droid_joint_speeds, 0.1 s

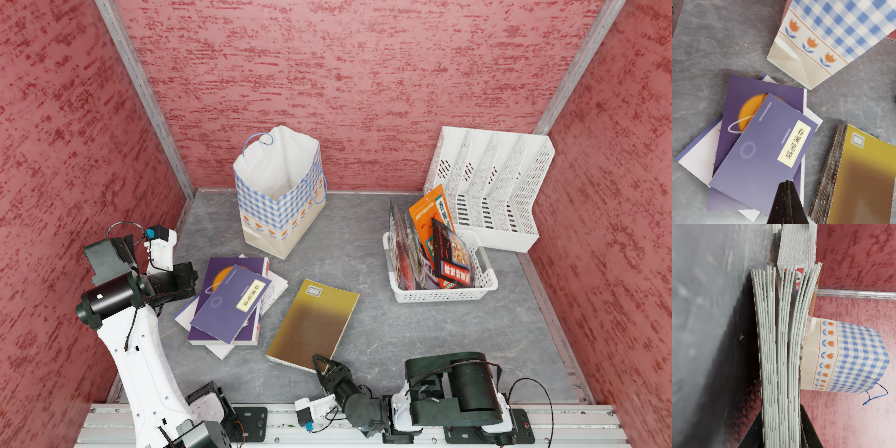R joints 90 119 30 75 47 -81, 127 89 53, 74 65 -16, 9 14 99, 18. L joints 34 58 68 -68 33 15, 238 359 259, 67 -19 -71, 6 -95 31, 0. Camera -132 62 885, 64 -1 -77, 0 -100 2

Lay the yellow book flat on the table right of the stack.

[-0.01, 0.12, 0.03, 0.06, -0.03, 0.03, 1.00, 0.00, 0.00, 0.00, 0.00, 0.00, 0.00, 1.00]
